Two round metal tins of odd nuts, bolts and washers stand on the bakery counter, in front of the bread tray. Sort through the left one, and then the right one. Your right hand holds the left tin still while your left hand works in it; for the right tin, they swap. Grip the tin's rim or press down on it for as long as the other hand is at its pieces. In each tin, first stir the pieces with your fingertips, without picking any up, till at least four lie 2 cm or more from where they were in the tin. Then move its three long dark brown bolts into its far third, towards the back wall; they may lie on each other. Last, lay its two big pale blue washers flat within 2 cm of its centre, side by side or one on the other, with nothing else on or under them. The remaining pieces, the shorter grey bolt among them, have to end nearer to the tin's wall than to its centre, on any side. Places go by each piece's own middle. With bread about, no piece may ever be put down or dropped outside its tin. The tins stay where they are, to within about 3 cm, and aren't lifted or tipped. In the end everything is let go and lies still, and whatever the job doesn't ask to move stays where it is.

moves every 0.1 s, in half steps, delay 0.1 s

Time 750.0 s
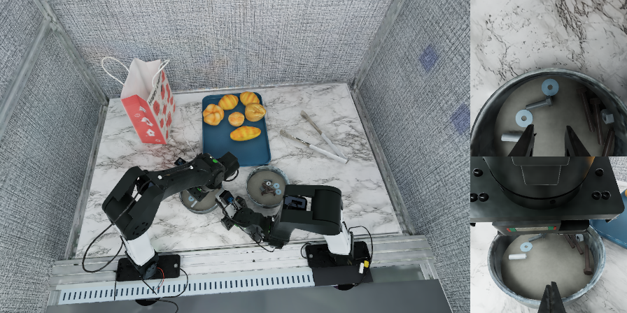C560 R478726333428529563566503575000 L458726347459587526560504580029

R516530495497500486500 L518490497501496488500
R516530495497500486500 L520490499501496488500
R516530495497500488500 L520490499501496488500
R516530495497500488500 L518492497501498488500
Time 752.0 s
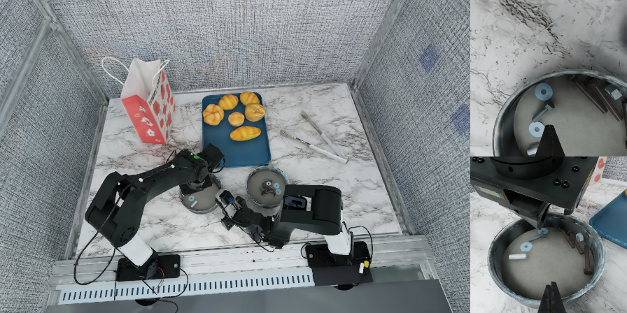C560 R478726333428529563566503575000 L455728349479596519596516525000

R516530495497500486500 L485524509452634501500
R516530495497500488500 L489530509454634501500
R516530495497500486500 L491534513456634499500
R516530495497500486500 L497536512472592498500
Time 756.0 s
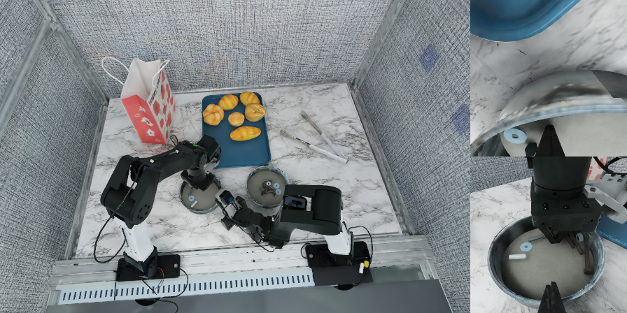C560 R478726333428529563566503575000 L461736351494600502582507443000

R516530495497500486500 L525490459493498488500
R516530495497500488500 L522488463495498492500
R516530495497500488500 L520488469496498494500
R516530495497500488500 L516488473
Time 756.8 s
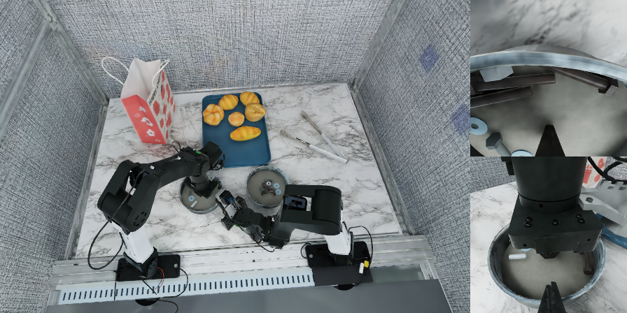C560 R478726333428529563566503575000 L466736344498600499582501443000

R516530495497500486500 L507488486
R516530495497500486500 L505486490
R516530495497500486500 L504486492
R516530497497500486500 L504486492
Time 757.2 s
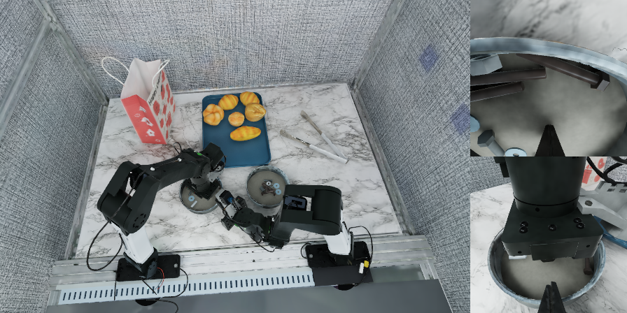C560 R478726333428529563566503575000 L466736343498600499582501443000

R516530495497500486500 L500500500500500500500
R516530495497500486500 L500500500
R516530497497500486500
R516530495497500486500
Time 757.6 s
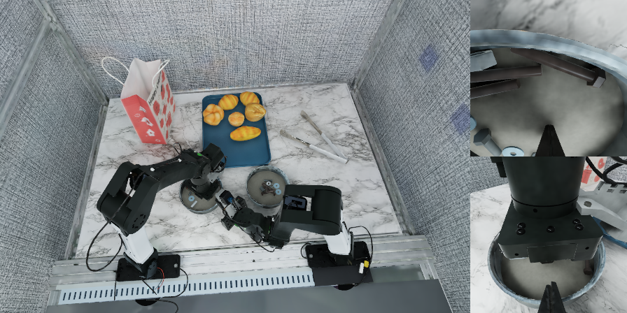C560 R478726333428529563566503575000 L467736342499600498582500443000

R516530495497500486500
R516530495497500486500
R516530497497500486500
R516530495497500486500
R516530495497500486500
R516530495497500486500
R516530495497500486500
R516530497497500486500
R516530497497500488500 L498474502500504500500
R516530495497500486500 L496448502502506502500
R516530495497500486500 L474440532508516504500
R516530495497500486500 L454438567514526507500
R516530495497500486500 L433468586515528511500
R516530495497500486500 L420494591515528513500
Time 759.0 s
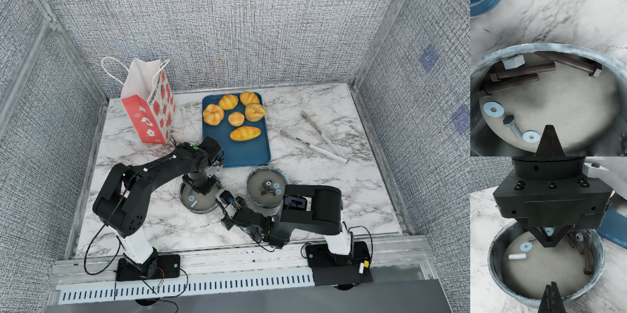C560 R478726333428529563566503575000 L464730347498600501579503439000

R516530495497500486500 L444516557509520511500
R516530497497500486500 L472530530504512506500
R516530495497500486500 L493530514502506502500
R516530495497500486500 L498532502498504502500
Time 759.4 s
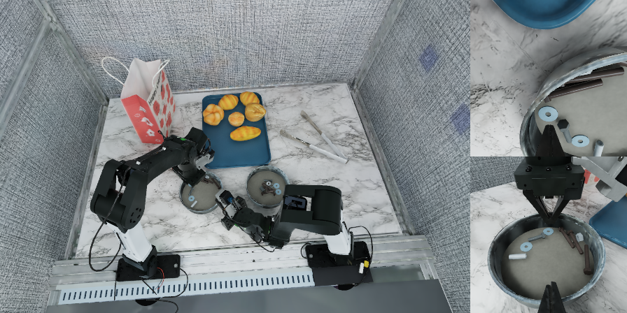C560 R478726333428529563566503575000 L455731355494600505575508434000

R516530495497500486500 L498526500
R516530497497500486500 L498520502
R516530495497500486500 L500514504
R516530495497500486500 L498512502
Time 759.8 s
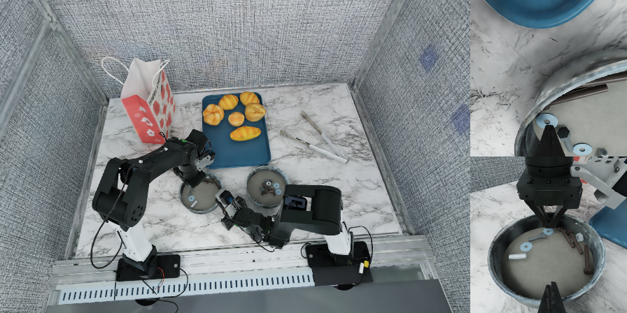C560 R478726333428529563566503575000 L455733354494600505575508434000

R516530495497500486500 L498512502
R516530497497500486500 L498512502
R516530497497500486500 L498510502
R516530495497500486500 L498506500
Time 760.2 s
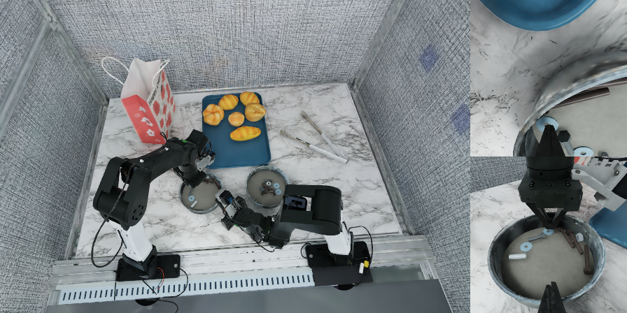C560 R478726333428529563566503575000 L455734355494600504574508433000

R516530495497500486500
R516530497497500488500
R516530495497500486500
R516530495497500486500
R516530497497500486500 L498504500
R516530497497500486500 L498512500
R516530495497500486500 L498518500
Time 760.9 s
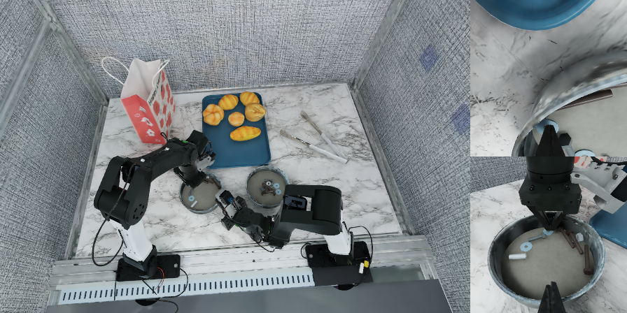C560 R478726333428529563566503575000 L455735355493600504574508433000

R516530495497500486500 L500520500
R516530495497500486500 L502514502
R516530497497500486500 L504512500
R516530495497500486500 L512512499
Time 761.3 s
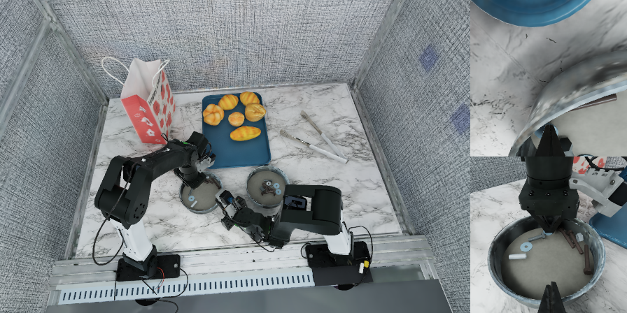C560 R478726333428529563566503575000 L454736354493600504574508433000

R516530495497500486500 L518512495
R516530495497500486500 L529512490
R516530497497500486500 L541510484498498496500
R516530495497500486500 L546512477495498492500
R516530495497500486500 L544512471491498487500
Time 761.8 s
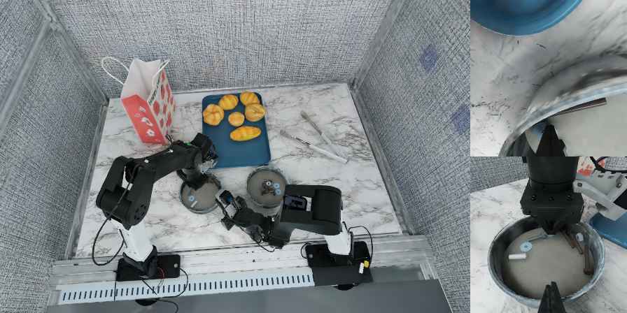C560 R478726333428529563566503575000 L457736354490599506573511432000

R516530495497500486500 L540510464487496485500
R516530495497500486500 L543510457483496483500
R516530495497500486500 L541510450483496483500
R516530495497500486500 L541508446483498483500
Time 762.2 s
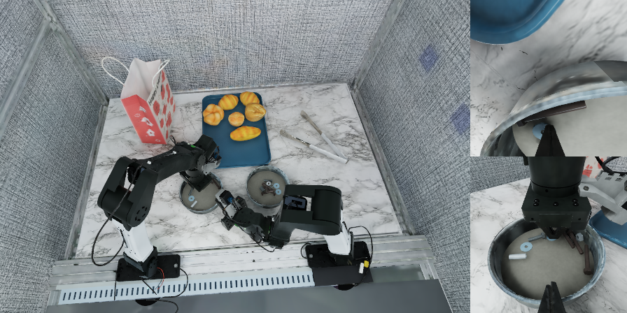C560 R478726333428529563566503575000 L459736353491599506573511433000

R516530497497500486500 L539506444481498483500
R516530497497500486500 L537506446483498485500
R516530495497500486500 L533504448483498485500
R516530495497500486500 L531502448485498487500
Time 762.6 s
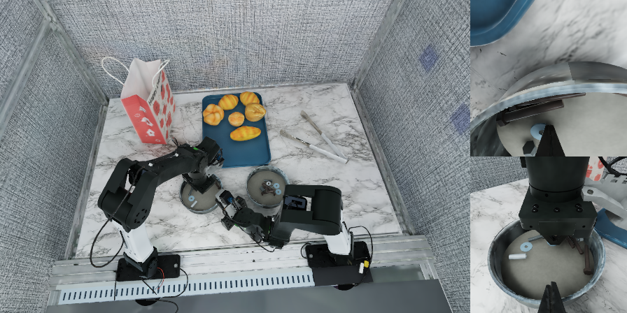C560 R478726333428529563566503575000 L462736350494600506573508433000

R516530495497500486500 L529502448485498487500
R516530495497500486500 L525502455487498489500
R516530495497500486500 L518502461487498491500
R516530497497500486500 L514502467489498491500
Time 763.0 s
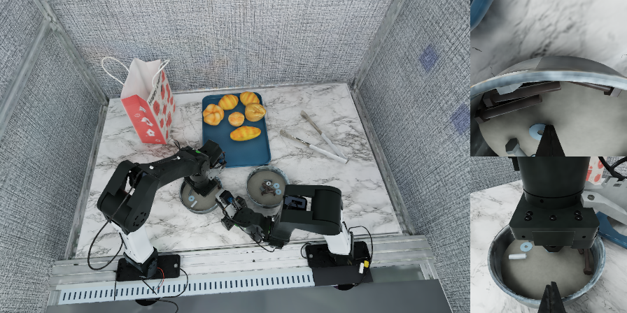C560 R478726333428529563566503575000 L465736347496600504573506432000

R516530497497500486500 L514500469489498491500
R516530495497500486500 L514500469489498491500
R516530495497500486500 L500500500500500500500
R516530495497500488500
R516530497497500486500
R516530495497500486500
R516530495497500486500
R516530497497500486500
R516530495497500486500
R516530495497500486500
R516530497497500486500
R516530495497500486500
R516530495497500486500
R516530495497500486500
R516530497497500486500 L500480494500502500500
R516530497497500486500 L501460490498504500500
R516530495497500486500 L483448479496514498500
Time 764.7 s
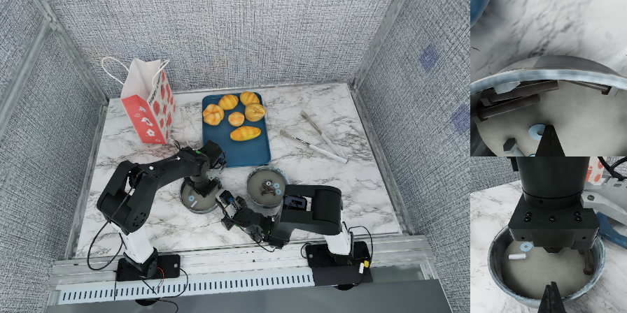C560 R478726333428529563566503575000 L465736346496600504573506432000

R516530495497500486500 L467438476496524494500
R516530495497500486500 L453452481499526490500
R516530495497500486500 L439480478496524492500
R516530495497500486500 L457510485496516496500
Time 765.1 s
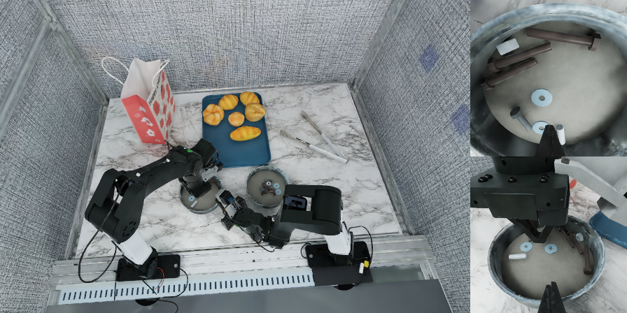C560 R478726333428529563566503575000 L460730342498600501567502426000

R516530497497500486500 L482522497500508496500
R516530495497500486500 L500518508504504496500
R516530495497500486500 L503518510504502496500
R516530495497500486500 L503512510
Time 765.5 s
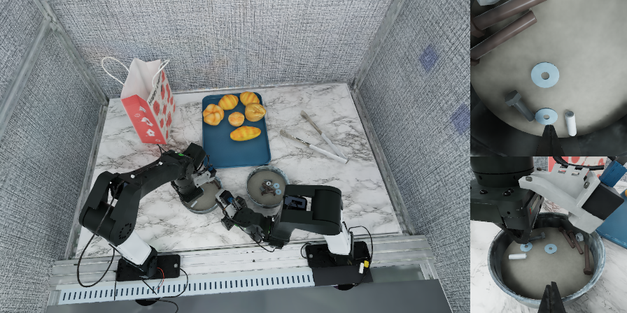C560 R478726333428529563566503575000 L455733339498600497564500423000

R516530495497500486500 L503506510
R516530495497500488500 L505500512
R516530497497500486500 L505500512
R516530497497500486500 L505500510
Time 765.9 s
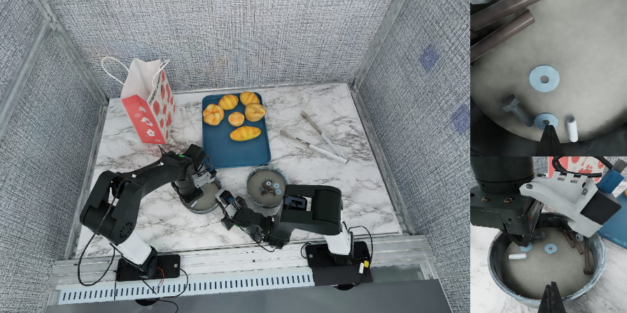C560 R478726333428529563566503575000 L455734339498600497564500423000

R516530495497500486500 L503498510
R516530497497500486500 L504498508
R516530497497500486500 L504498508
R516530495497500486500 L502498506
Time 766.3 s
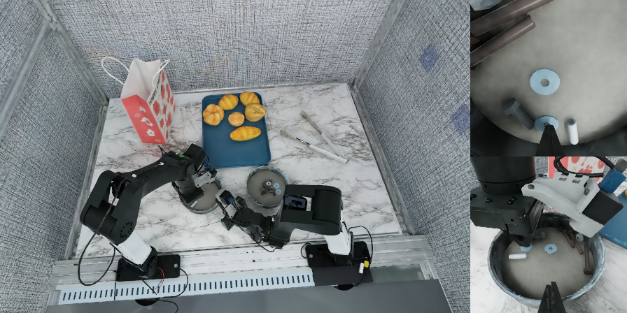C560 R478726333428529563566503575000 L455735339498600498564500423000

R516530495497500486500 L502498506
R516530497497500486500 L502496506
R516530497497500486500 L502496504
R516530495497500486500 L502496504
R516530497497500486500
R516530497497500486500
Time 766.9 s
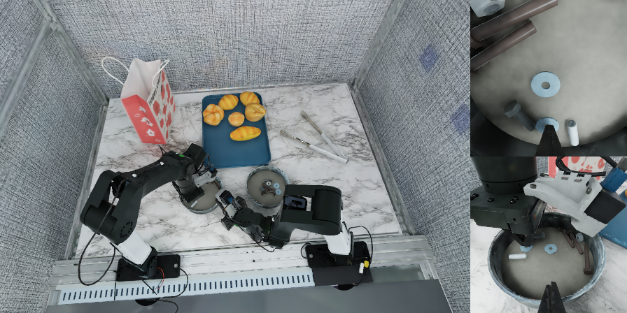C560 R478726333428529563566503575000 L455734340499600499563500423000

R516530495497500486500
R516530495497500488500
R516530497497500486500
R516530497497500486500 L498506500
R516530497497500486500 L500514502
R516530497497500486500 L500518502
R516530495497500486500 L500520500
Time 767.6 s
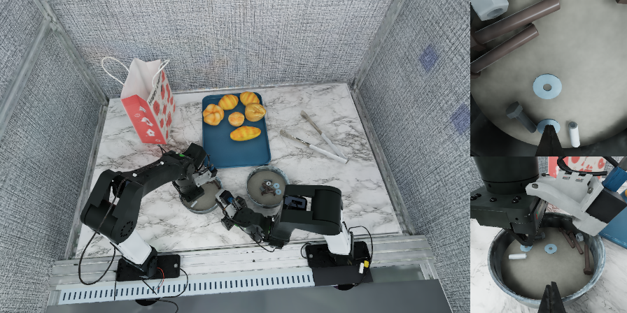C560 R478726333428529563566503575000 L455735340499600499563500423000

R516530495497500486500 L500516498
R516530497497500486500 L500516496
R516530497497500486500 L508516495
R516530495497500486500 L516516495
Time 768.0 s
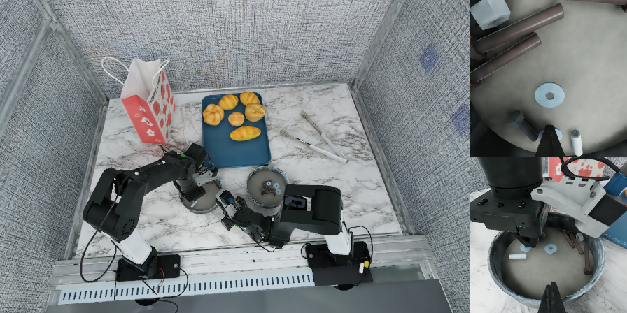C560 R478726333428529563566503575000 L456736341499600499563500423000

R516530495497500486500 L530514498
R516530497497500486500 L546512501
R516530497497500486500 L542512501
R516530495497500486500 L540512498
